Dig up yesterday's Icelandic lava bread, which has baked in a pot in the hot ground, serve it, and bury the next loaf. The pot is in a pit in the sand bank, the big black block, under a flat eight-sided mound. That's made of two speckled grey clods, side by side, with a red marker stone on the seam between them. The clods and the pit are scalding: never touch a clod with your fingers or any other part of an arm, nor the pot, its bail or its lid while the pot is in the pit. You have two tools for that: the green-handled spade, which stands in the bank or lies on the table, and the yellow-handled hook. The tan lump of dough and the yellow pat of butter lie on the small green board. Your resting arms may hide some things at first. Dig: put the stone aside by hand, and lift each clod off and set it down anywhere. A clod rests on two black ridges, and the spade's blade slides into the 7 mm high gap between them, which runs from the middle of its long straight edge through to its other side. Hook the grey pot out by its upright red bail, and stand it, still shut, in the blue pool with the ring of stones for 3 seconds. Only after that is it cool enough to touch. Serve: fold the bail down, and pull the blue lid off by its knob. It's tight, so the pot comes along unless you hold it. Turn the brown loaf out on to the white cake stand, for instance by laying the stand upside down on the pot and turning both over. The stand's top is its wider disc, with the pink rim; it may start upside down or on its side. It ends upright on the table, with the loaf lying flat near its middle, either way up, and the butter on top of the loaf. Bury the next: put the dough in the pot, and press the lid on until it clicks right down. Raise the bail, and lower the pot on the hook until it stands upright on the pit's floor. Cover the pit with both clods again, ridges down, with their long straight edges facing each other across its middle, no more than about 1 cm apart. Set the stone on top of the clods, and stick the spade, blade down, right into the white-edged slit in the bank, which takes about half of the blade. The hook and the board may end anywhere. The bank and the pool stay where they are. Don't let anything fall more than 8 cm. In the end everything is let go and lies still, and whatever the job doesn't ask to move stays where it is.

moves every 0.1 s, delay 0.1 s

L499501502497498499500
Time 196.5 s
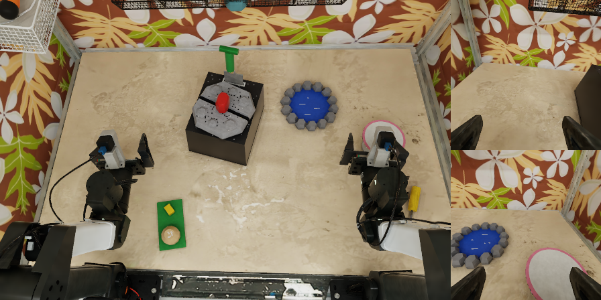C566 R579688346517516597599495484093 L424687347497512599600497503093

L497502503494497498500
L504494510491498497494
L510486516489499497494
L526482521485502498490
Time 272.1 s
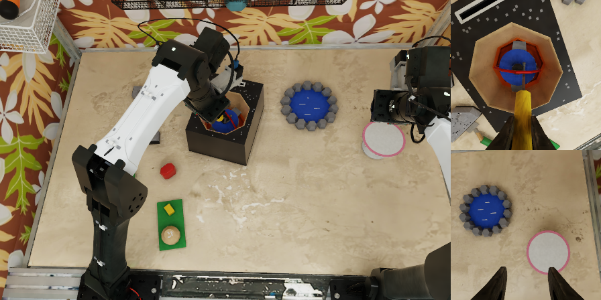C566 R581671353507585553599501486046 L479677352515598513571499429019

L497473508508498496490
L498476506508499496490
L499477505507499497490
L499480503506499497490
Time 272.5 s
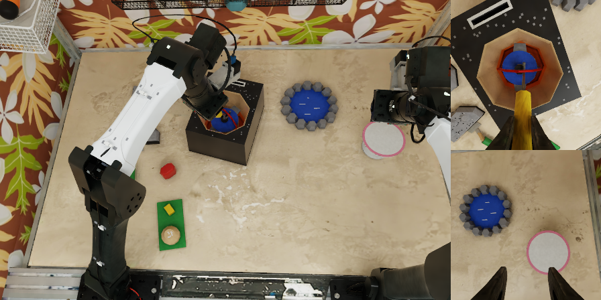C566 R581671353507585553599501486046 L478675353516597515572499430019

L500481503506500497490
L500483502505500497490
L500487503504500498490
L501494503
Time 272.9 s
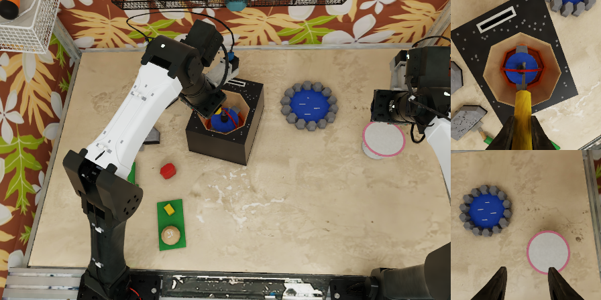C566 R581671353507585553599501486046 L478670353517596520572501431019

L502499502
L503500501
L503500501
L502500501
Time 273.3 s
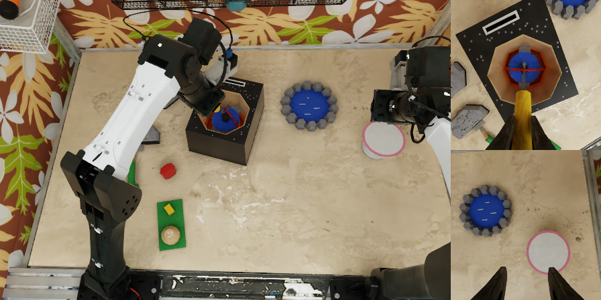C566 R581671353507585553599501486046 L477670354518596520572501431019

L502501501
L502502500
L502502500
L502503500
L502502500
L501502500
L500498499501500499490
L499495497
L497484495504500498490
L496473492506500496490
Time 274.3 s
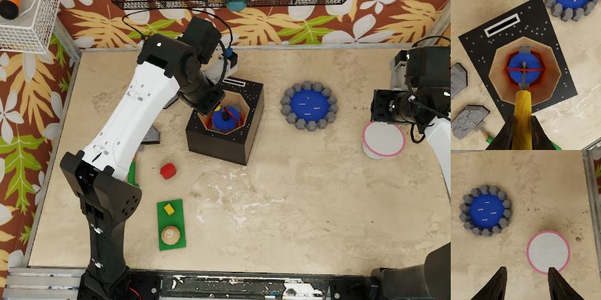C566 R581671353507585553599501486046 L478669354518596521572502431019

L495460491509500495490
L495448490513500493490
L495444490514500492490
L495443490515500492490
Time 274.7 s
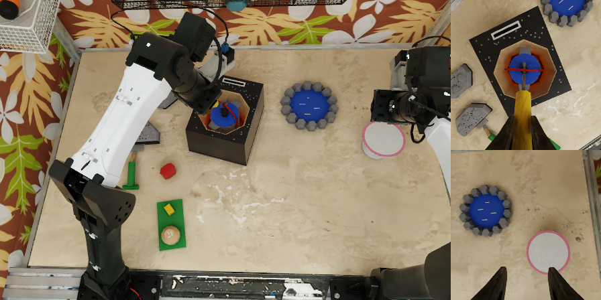C566 R581671353507585553599501486046 L476660352522593528572504431019

L496446492514500492490
L497447494515500492490
L498452495514500492490
L497455494513500493490
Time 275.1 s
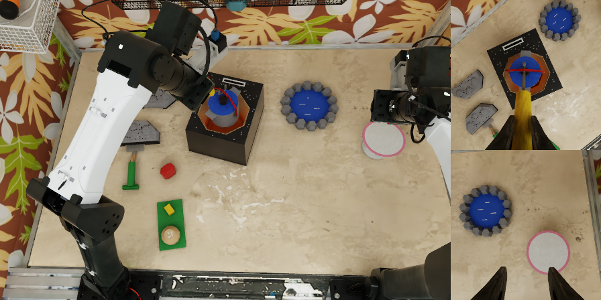C566 R581671353507585553599501486046 L475649350527589537573506431019

L499465497510500494490
L500474499508500495490
L500483499506500497490
L500486498504500497490
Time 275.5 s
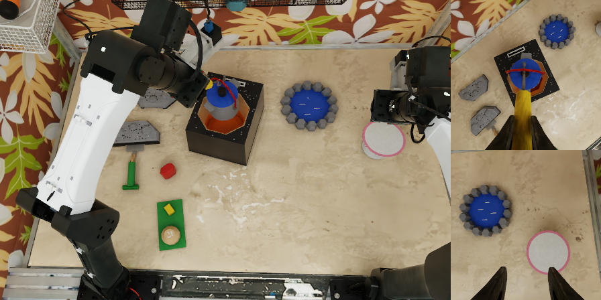C566 R581671353507585553599501486046 L475642350530586542573508432019

L500486498504500497490
L499486498505500497490
L500486499505500497490
L500488499504500498490
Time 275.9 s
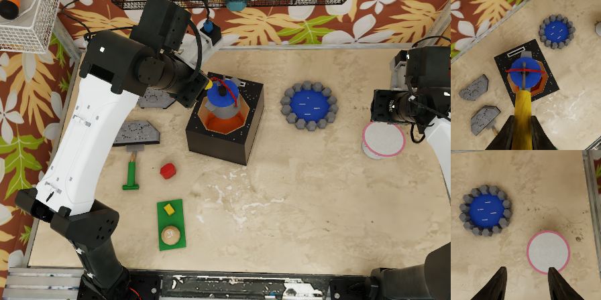C566 R581672353507585553599501486046 L475640349530585543573508432019

L502494502503500498490
L503501505
L503503505
L503504504
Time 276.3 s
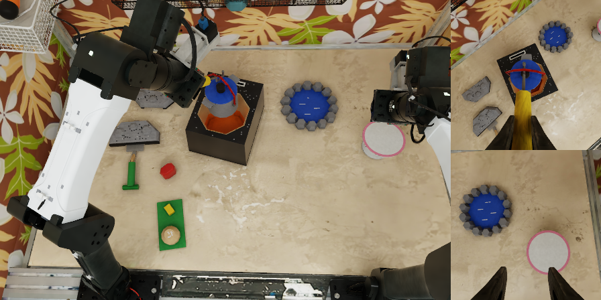C566 R581672353507585553599501486046 L475638349532583546573509432019

L502504502
L501504501
L500504500
L500504500
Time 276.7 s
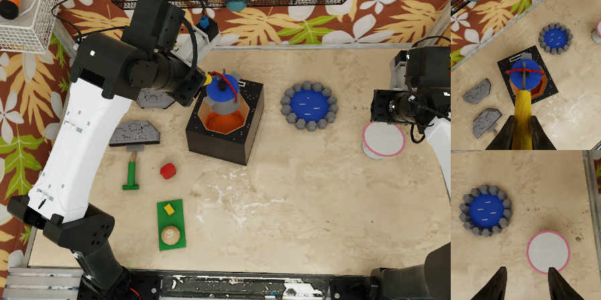C566 R581672353507585553599501486046 L475638349532583546573509432019

L500502500
hold
hold
hold
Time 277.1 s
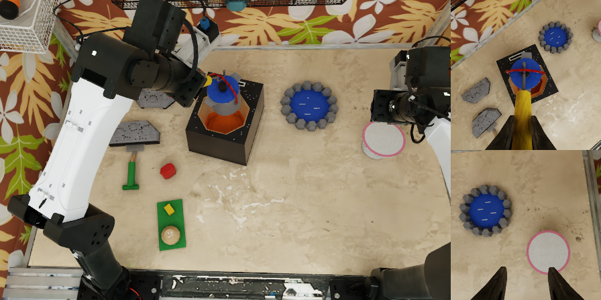C566 R581672353507585553599501486046 L475639349532583546573509432019

hold
hold
hold
hold
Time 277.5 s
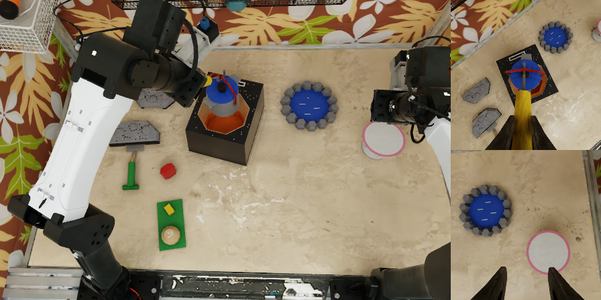C566 R581672353507585553599501486046 L475639349532583546573509432019

hold
hold
hold
hold
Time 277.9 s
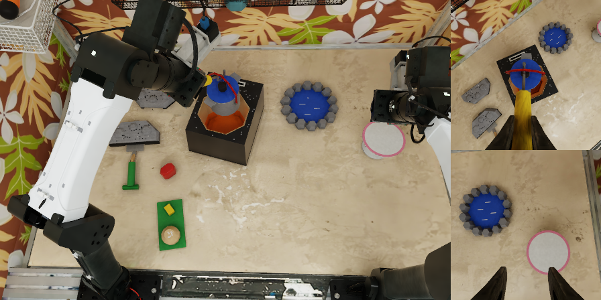C566 R581672353507585553599501486046 L475638349532583546573509432019

hold
L500502500
L500502500
L500502500
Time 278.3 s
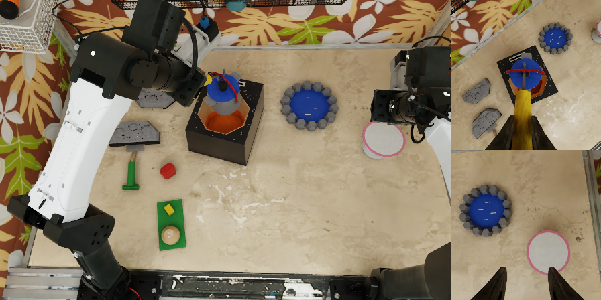C566 R581672353507585553599501486046 L475638349532583546573509432019

L500502500
L500502500
hold
hold
hold
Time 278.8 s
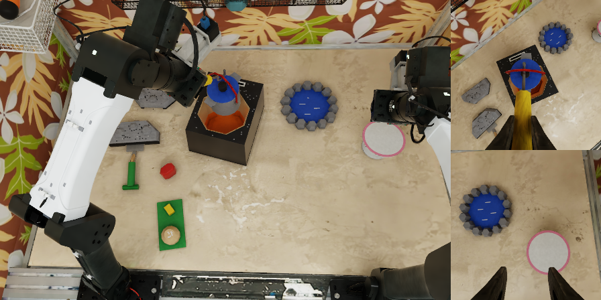C566 R581672353507585553599501486046 L475639349532583546573509432019

hold
hold
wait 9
L503496502501497499490
L505493505502494499490
